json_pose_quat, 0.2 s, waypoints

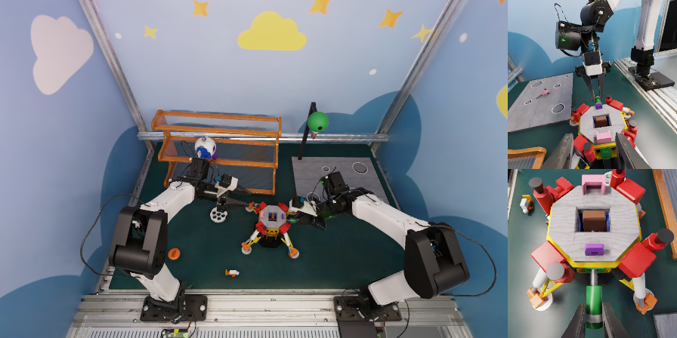R 260 -102 120, 6 67 -74, 100 -8 1, 15. L 283 83 220, -11 -98 -13, -98 13 -13, 42. Camera -138 74 882, 64 -2 -77, 0 -100 2
{"right": {"position": [0.260, -0.102, 0.120], "rotation": [0.243, -0.682, -0.634, -0.271], "gripper": 0.015}, "left": {"position": [0.283, 0.083, 0.220], "rotation": [0.461, 0.462, -0.594, 0.470], "gripper": 0.042}}

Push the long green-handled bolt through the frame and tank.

{"right": {"position": [0.261, -0.099, 0.121], "rotation": [0.252, -0.679, -0.633, -0.273], "gripper": 0.000}, "left": {"position": [0.283, 0.083, 0.219], "rotation": [0.460, 0.464, -0.596, 0.467]}}
